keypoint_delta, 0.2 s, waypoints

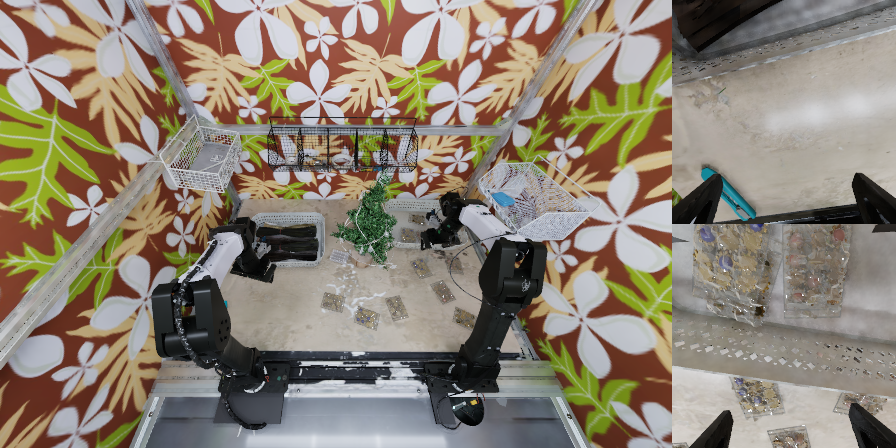R 387 715 466, -4 100 7, 99 3 15, 85. L -272 702 330, -1 100 -1, 97 0 -25, 90. Camera 800, 0 78 63, 100 0 0

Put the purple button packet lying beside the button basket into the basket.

R486489455494498518499494539 L500500500505500499496500501
